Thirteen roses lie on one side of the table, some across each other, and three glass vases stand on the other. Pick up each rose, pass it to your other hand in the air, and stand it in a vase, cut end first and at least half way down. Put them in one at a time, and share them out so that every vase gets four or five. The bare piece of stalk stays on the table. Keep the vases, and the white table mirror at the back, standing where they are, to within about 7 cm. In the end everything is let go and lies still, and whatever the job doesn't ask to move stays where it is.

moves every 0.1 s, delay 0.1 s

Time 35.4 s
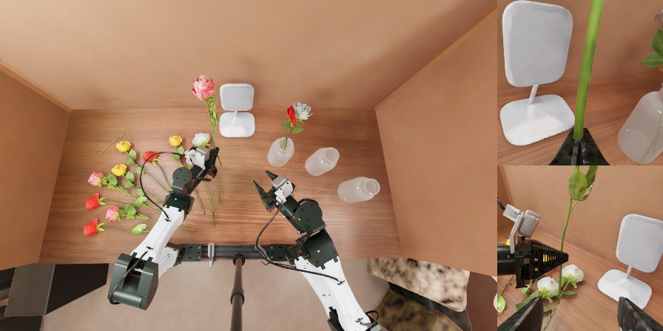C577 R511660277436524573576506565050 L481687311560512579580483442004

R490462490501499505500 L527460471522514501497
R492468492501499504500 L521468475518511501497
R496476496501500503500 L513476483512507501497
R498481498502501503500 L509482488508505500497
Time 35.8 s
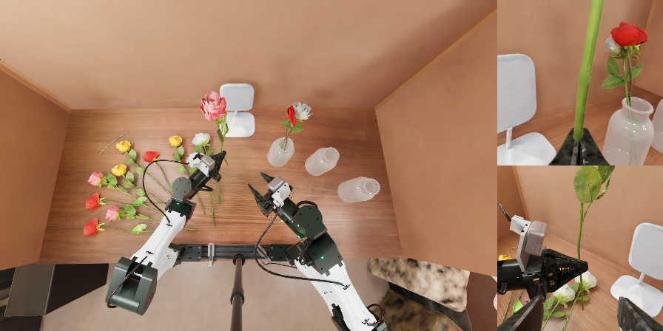C577 R507652274433524570574508567050 L488677305570496572572497430004

R499484499502501503500 L507484490506503500497
R500484498502501502500 L506485491506503499497
R500484499503501502500 L506484492506503499497
R500484499503500502500 L506485492505503499497
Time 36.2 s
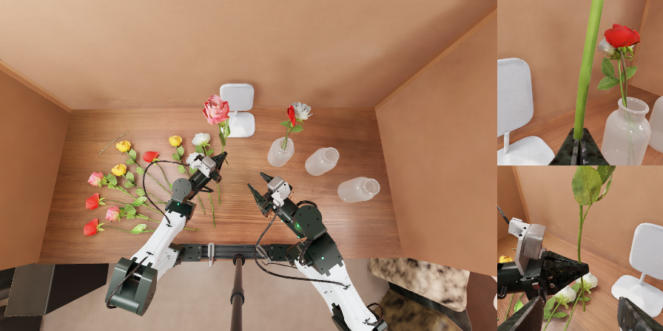C577 R507652274433524571574509567050 L488677304571495570570499429004

R500487499503500502500 L505487493504502499497
R500491499 L503490496503501499497
R499495499 L501495499
R499496500 L500498501
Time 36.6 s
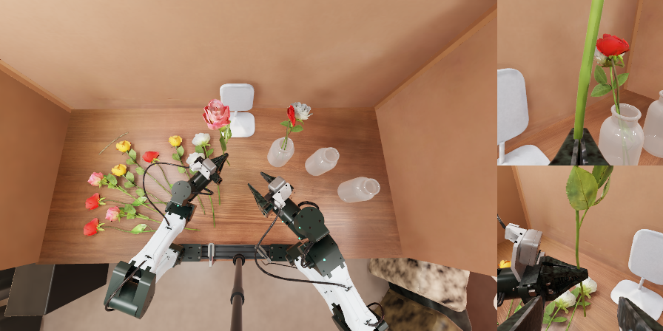C577 R507649274433521571574509567050 L490674302572492569569501428004

hold
hold
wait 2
R497500504501500501500 L500499501
R493499508502500502500 L500499500
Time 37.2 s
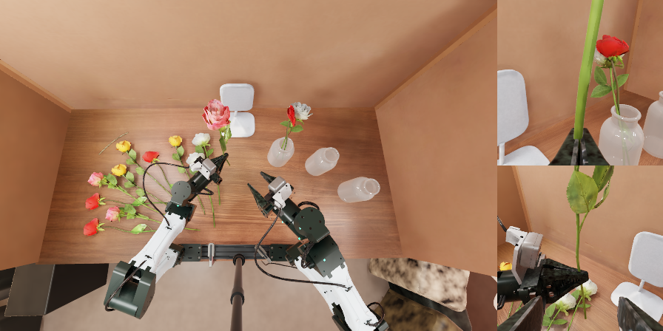C577 R506648274433520571574508567050 L490673302572492569569501428004

R484501516503501503500
R477505523504501504500
R469510532504501504500
R464520538502502502500
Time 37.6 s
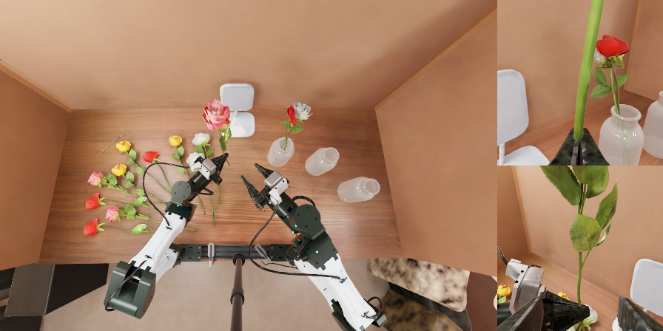C577 R501640280432506573573507568050 L490673302572492569569501428004

R463527539499502500500
R464528538498502499500
R471522532497502499480
R476512526498501499480
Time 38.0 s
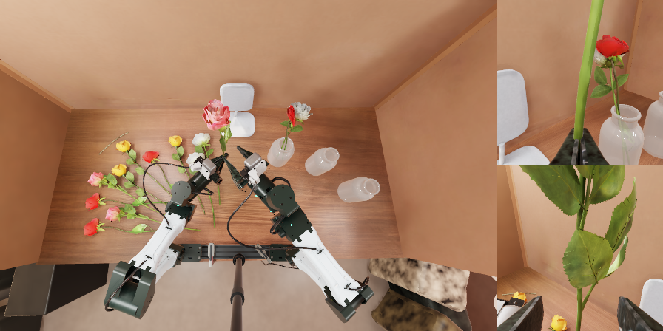C577 R488645293432502573573506568045 L490673302572492569569501428004

R485501517500501500490
R490496511
R495498506
R497500504
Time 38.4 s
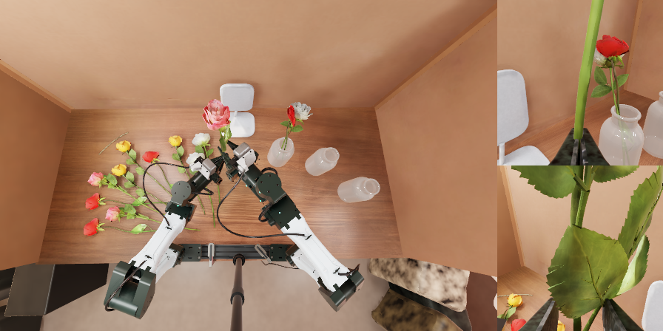C577 R483646299433503574574507567030 L490673302572492569569501428004

R498502502
R499502501
R499502501
R499502501
R499502501499500500470
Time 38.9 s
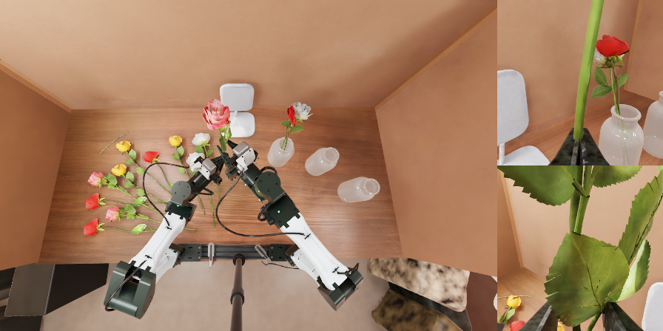C577 R483646300433502574574507567030 L490673302572492569569501428004

R499501501500500500470
R499500500500500500491
hold
hold
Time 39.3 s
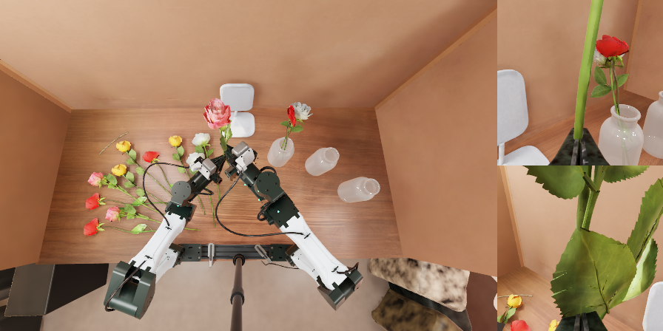C577 R482646300433503574574507567003 L490673302572492569569501428004

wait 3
R501500501 L497499497500500500531
R501500502 L494499494500500500531
R508499507500502500498 L487503490499499500519
R515496512500503500498 L482513488495498500500
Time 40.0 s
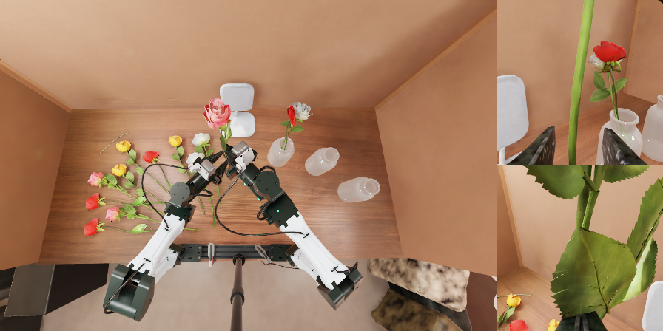C577 R482647300433503574574507567003 L489670300572489568569502427034

R528492521500505499498 L479529491487497501500
R541491530500508498498 L477540496481496500500
R554491535500510498498 L478548505474493499500
R560490536500510497498 L480554510468491499500
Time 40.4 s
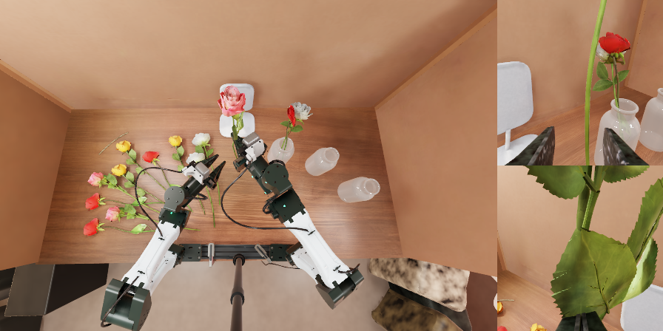C577 R492644308441503580580507559003 L484675298570497571571495430034

R567490534500510497498 L481558514464489499500
R569489531500509496498 L480550517465486498500
R565490523500508496498 L478546517466483499500
R559491518500506496498 L476548513465481500500
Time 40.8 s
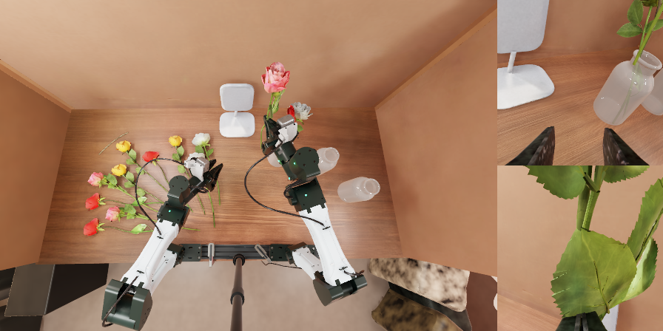C577 R517641321456506590590507544003 L480694299564530571577470443034

R546493510500504497498 L474548506465479502500
R537495507500502497498 L472546501466478503500
R521498502 L470543495467478505500
R512500500 L469541490467478507500
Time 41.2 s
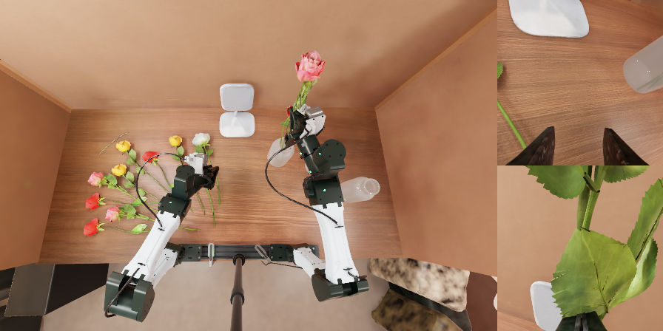C577 R534638325465507593594506535003 L474711297550562561586457473034

R504501498500497498498 L467537484467478509500
R502502497500497498498 L466533479468477510500
R501502498 L465526474469477512500
R501502498 L464522470469478514500
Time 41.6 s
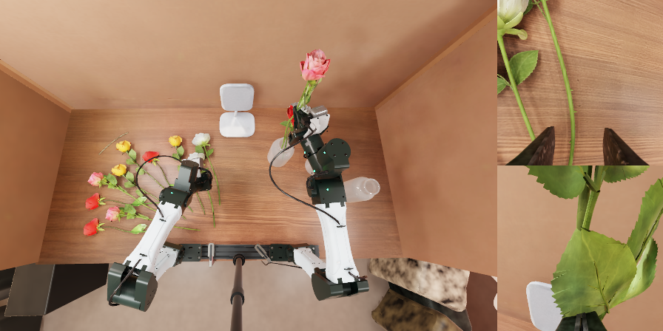C577 R535638326465507593594506535003 L465722287531587538593464506034

R502502498 L466515472472480514500
R502502498 L469511474475482514500
R501501498 L474507479481485512500
R500500498 L477506484485488511500
